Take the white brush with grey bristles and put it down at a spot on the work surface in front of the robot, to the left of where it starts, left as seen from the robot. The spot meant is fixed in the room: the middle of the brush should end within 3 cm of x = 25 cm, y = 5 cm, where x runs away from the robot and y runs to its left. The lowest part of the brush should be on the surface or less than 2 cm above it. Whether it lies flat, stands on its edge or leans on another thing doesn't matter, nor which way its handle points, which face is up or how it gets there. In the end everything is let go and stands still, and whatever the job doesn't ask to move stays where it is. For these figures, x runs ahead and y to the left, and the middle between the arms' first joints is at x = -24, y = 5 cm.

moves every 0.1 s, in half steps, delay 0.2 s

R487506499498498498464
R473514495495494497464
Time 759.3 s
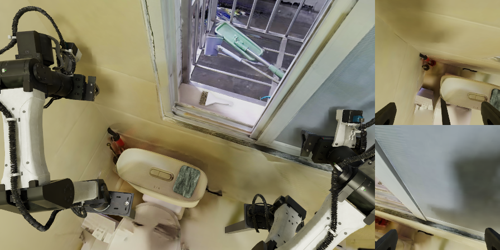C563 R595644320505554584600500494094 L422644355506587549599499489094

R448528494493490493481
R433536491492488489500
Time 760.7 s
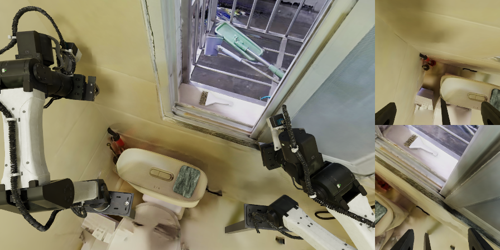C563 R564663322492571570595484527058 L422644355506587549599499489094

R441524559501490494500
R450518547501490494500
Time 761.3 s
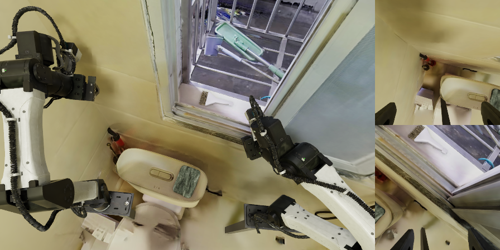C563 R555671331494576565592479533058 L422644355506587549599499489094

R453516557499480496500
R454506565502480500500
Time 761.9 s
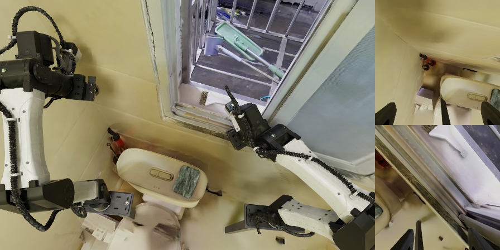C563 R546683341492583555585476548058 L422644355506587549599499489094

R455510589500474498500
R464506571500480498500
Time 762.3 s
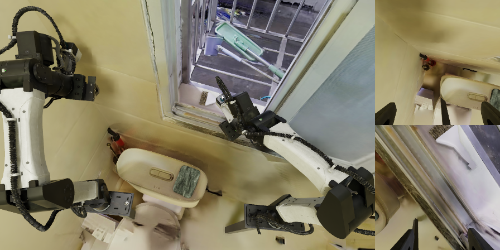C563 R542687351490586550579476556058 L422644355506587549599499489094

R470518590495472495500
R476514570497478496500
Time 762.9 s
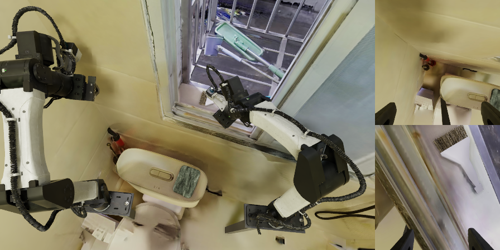C563 R537693365487590543569477569058 L422644355506587549599499489094

R497536546484474491500
R499538545481472490500
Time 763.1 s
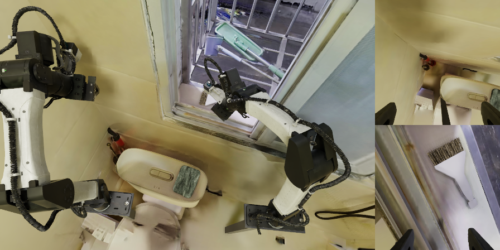C563 R536696373486590541565477572058 L422644355506587549599499489094

R498540562481472490500
R504540540481478490500
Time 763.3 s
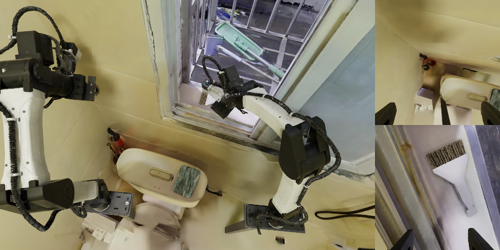C563 R535698377486591538561477576058 L422644355506587549599499489094

R505540524480478490500
R503534516480480490500
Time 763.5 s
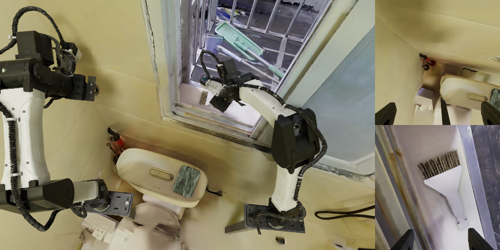C563 R535700384486592536556478580058 L422644355506587549599499489094

R502530520482482491500
R507532515482486493500
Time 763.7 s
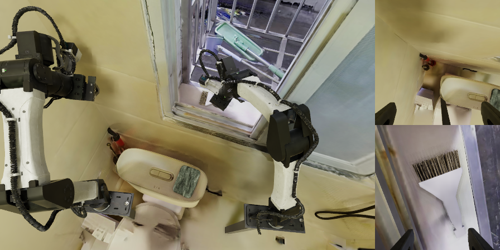C563 R535703386486594533552479583058 L422644355506587549599499489094

R509532504482488493500
R508528500483488495500
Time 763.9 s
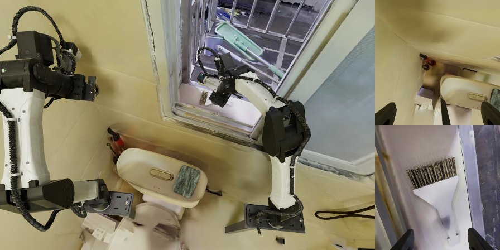C563 R534704390487594531549479585058 L422644355506587549599499489094

R505524497485492495500
R504522497485492497500
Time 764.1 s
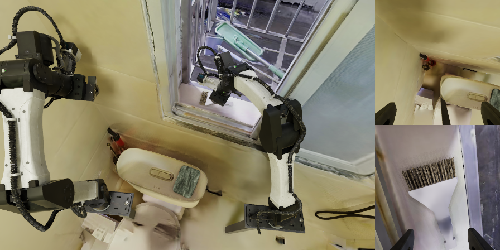C563 R535705391487595529546480586058 L422644355506587549599499489094

R504524497485492497500
R504524499485492497500
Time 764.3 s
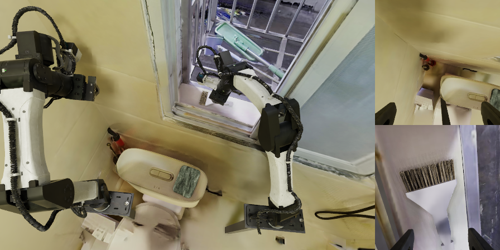C563 R534706392487595528545480587058 L422644355506587549599499489094

R506528499485494497500
R507524493485496497500
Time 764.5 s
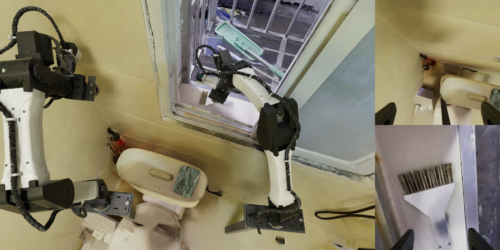C563 R534706394487595528543481588058 L422644355506587549599499489094

R508522488487496497500
R507518486487496499500
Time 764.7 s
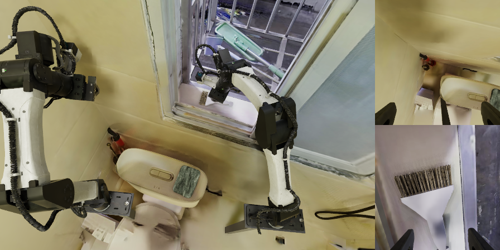C563 R534707395487596527542481589058 L422644355506587549599499489094

R505516487489498498500
R506516489489498498500
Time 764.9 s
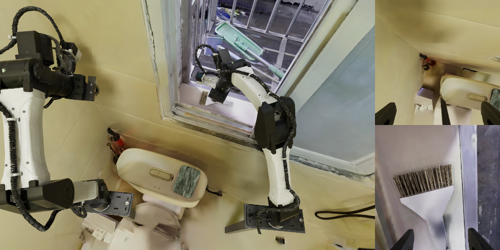C563 R534707395487596526542482589058 L422644355506587549599499489094

R506516489489498498500
R506516491492498500500
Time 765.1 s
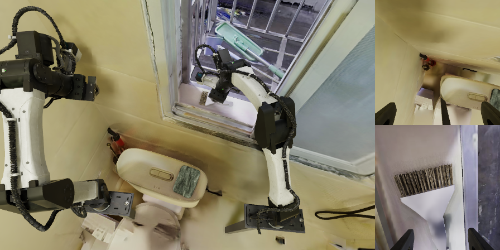C563 R534707394487596525541482589058 L422644355506587549599499489094

R504512491492500500500
R503506493
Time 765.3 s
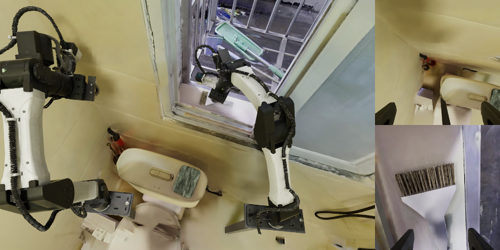C563 R534708394488596524541483590058 L422644355506587549599499489094

R499504496
hold
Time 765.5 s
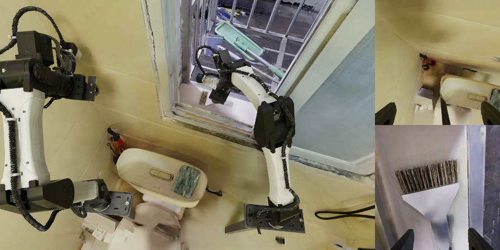C563 R535709393488597522541485590058 L422644355506587549599499489094

hold
hold
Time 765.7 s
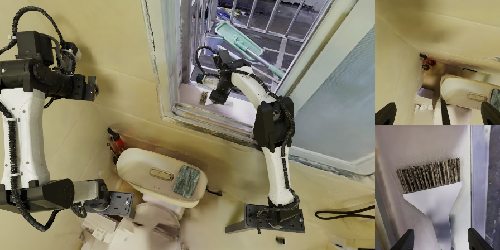C563 R535709393488597521541486590058 L422644355506587549599499489094

hold
R504506501498498498489
R513512501495494495489
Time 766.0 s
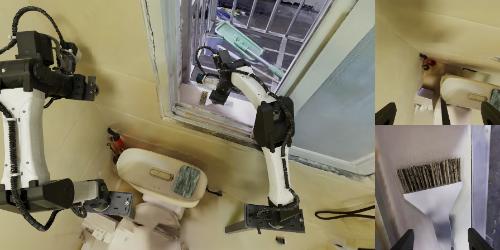C563 R535709393488597520541486590058 L422644355506587549599499489094

R520522500490492492495
R528528496487490488500
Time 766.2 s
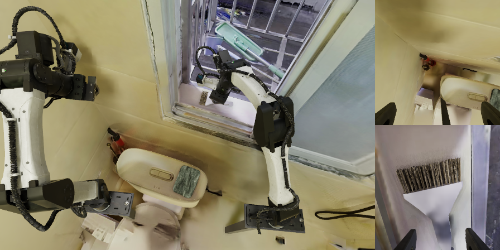C563 R535709393488597520541486590050 L422644355506587549599499489094

R527526492487492488500
R523524491490494490500
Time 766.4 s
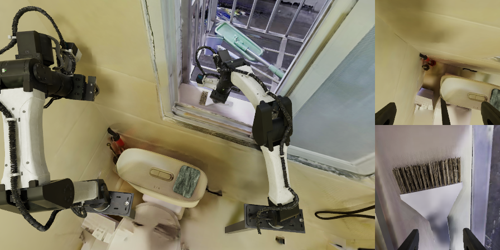C563 R536711394489598518539487591048 L422644355506587549599499489094

R519520492494494491500
R517518494496496493500
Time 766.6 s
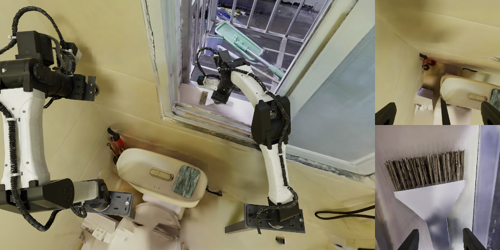C563 R537713394490598515537490592048 L422644355506587549599499489094

R516518497498498492500
R516524497499498494500
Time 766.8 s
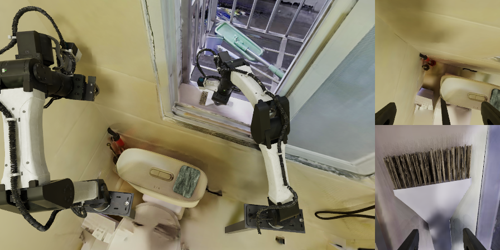C563 R537714393491599513536491593048 L422644355506587549599499489094

R514530497499500494500
R514530497499500494500
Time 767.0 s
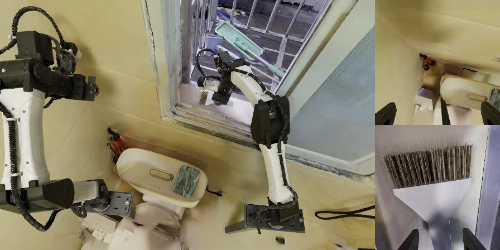C563 R538714393491599513535491593048 L422644355506587549599499489094

R512524500
R511518502
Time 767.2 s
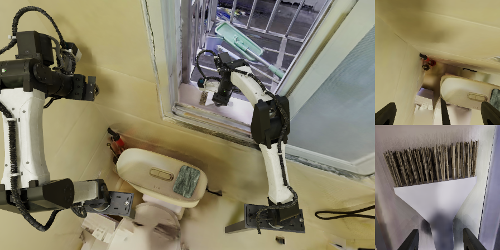C563 R538716392491599512535492593048 L422644355506587549599499489094

R511518504
R511518504
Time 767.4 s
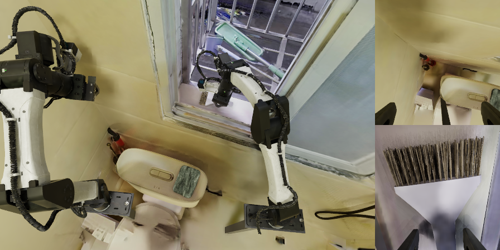C563 R538716392491599511535492593048 L422644355506587549599499489094

R509512506
R507510507
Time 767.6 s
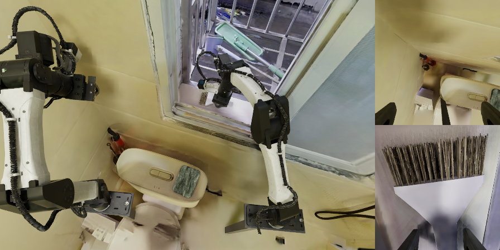C563 R538717391492599511535493594048 L422644355506587549599499489094

R507510505
R507508507
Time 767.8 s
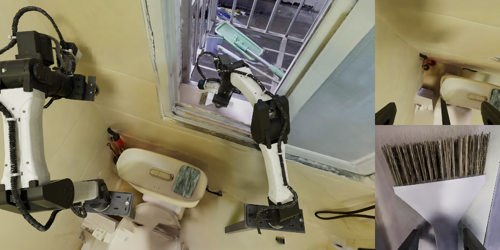C563 R538717391492599511535493594048 L422644355506587549599499489094

R507508505
R507508505
R507510505
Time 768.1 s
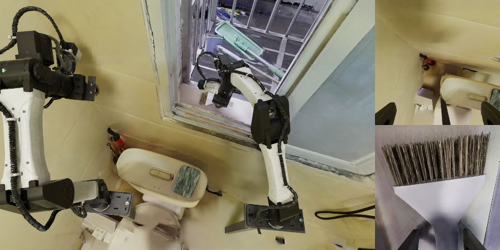C563 R538717391492599511535493594048 L422644355506587549599499489094

R507510507
R507508507
R507508505
R507508505
R507508505501500496460
R507510505501500496460
R507508505502500498472
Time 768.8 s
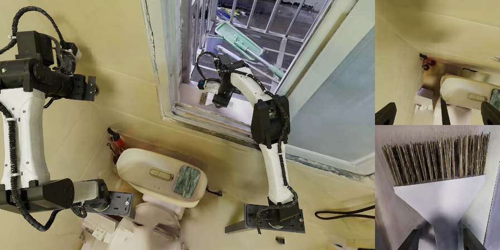C563 R538717391492599511534493594038 L422644355506587549599499489094

R504508501500500498480
R504508499500500498481
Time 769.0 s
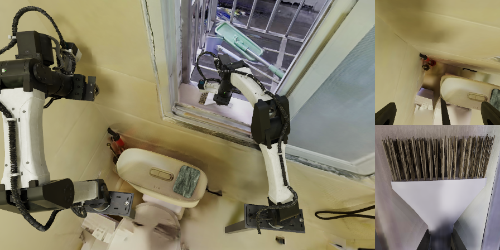C563 R539717392492599512534491594020 L422644355506587549599499489094

R504506499500500498481
R504508499
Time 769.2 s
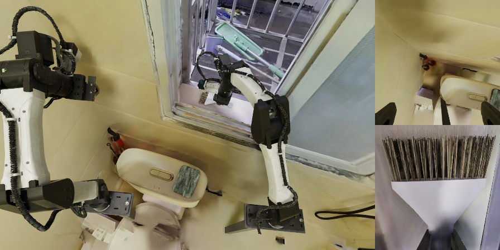C563 R539717392492599512534491594020 L422644355506587549599499489094

R504508499
R500490502502500500490
R497476505504500499490
R486460509511498502490
R474444514515496503490
R476444513515496503490
R480446514515496503490
R480446514515498503490
R480446514515498503490
R479446508513498503490
R479446506511498506490
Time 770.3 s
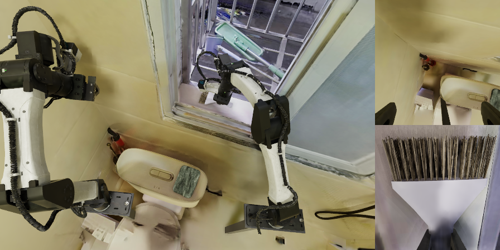C563 R539717393493599514534490593020 L422644355506587549599499489094

R480448504511498506490
R480450504509498506490
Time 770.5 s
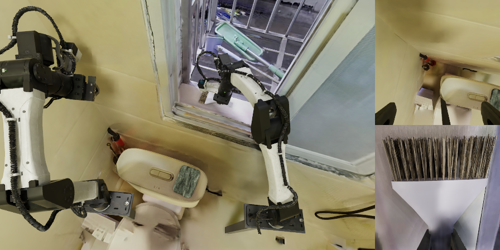C563 R539717393493599514534489593020 L422644355506587549599499489094

R485458505507498505490
R491476504
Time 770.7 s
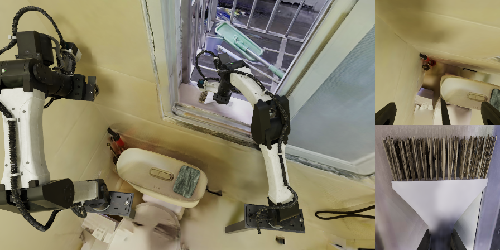C563 R538715393493598516533487593020 L422644355506587549599499489094

R496494501
R501504496
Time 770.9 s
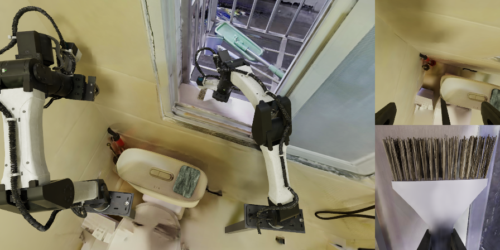C563 R537711394492598519533484593020 L422644355506587549599499489094

R501506494
R501506494
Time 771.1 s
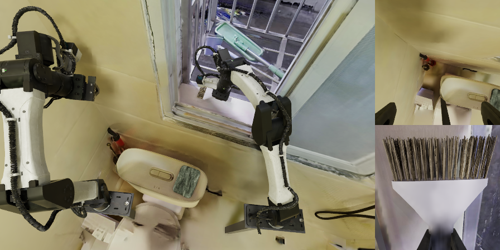C563 R536710395491597520533483593020 L422644355506587549599499489094

R501506496
R501508494
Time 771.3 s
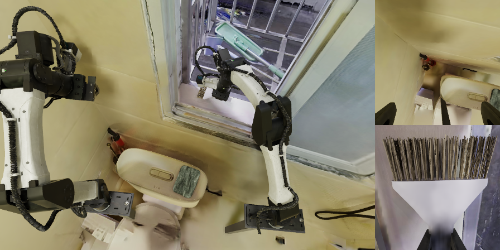C563 R536710395491597521533483593020 L422644355506587549599499489094

R501508494
R501508496
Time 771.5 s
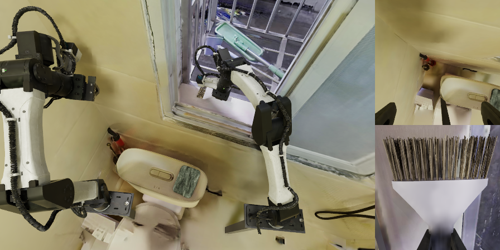C563 R536710395491597521533483593020 L422644355506587549599499489094

R501508496
R500508498
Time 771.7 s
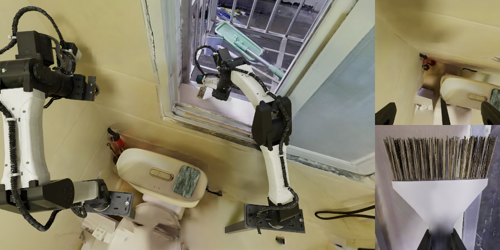C563 R536710395491598520533484593020 L422644355506587549599499489094

R502508498
R502508500
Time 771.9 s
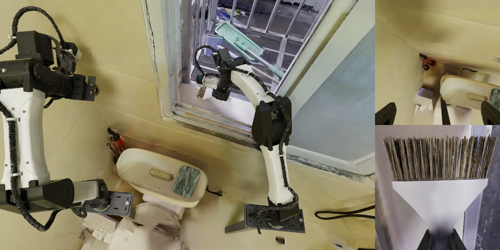C563 R536709395491598520533484593020 L422644355506587549599499489094

R486508501499502504490
R472508504499504506490
R450512506498506511490
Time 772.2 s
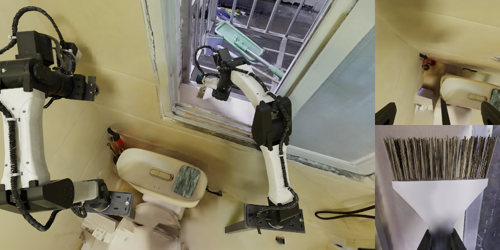C563 R536709395491598520533484593019 L422644355506587549599499489094

R434518507496506511490
R443530500494506509490
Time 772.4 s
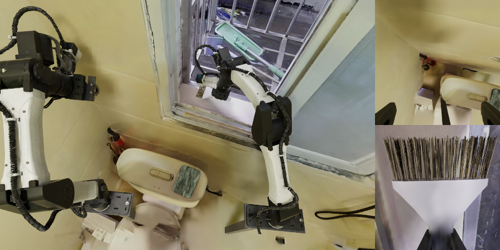C563 R535708395489597521534484593019 L422644355506587549599499489094

R451544492491506506490
R463546491491506504490
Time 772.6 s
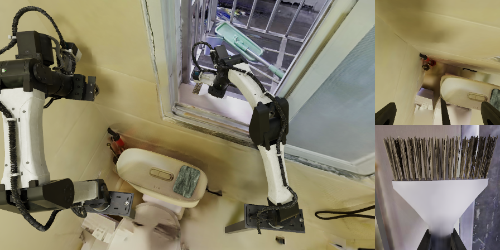C563 R530707397486596523535483592019 L422644355506587549599499489094

R467546499492506502490
R469542500494506501490
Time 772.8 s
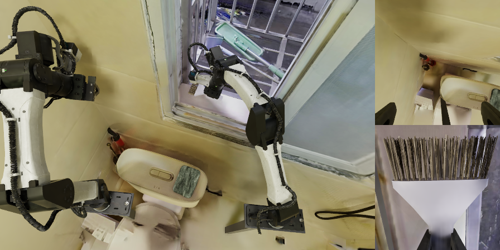C563 R526708397484596522536485592020 L422644355506587549599499489094

R475538497494504501490
R478536494494504499490
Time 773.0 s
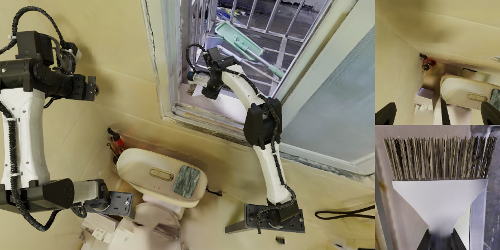C563 R524710397484596521538486592020 L422644355506587549599499489094

R481536498
R483540497
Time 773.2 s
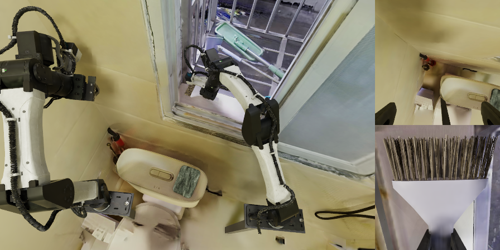C563 R522711397483596521539487591020 L422644355506587549599499489094

R489542494493502497490
R491544494493500497490
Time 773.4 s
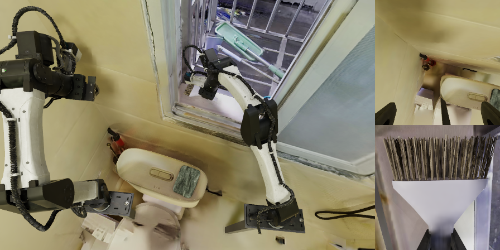C563 R521712397483596521539487591020 L422644355506587549599499489094

R493538495493500497490
R495534497
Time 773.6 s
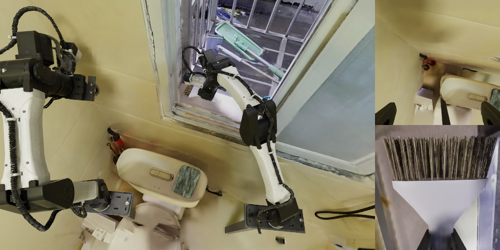C563 R521713397483596520539488591020 L422644355506587549599499489094

R495528497
R495526495
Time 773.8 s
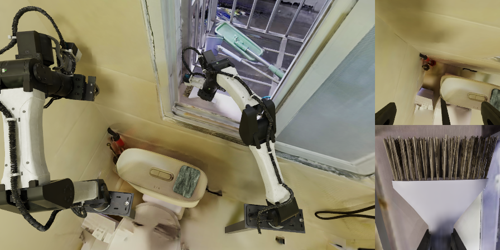C563 R521714397484597520539488591020 L422644355506587549599499489094

R495526495
R495526495
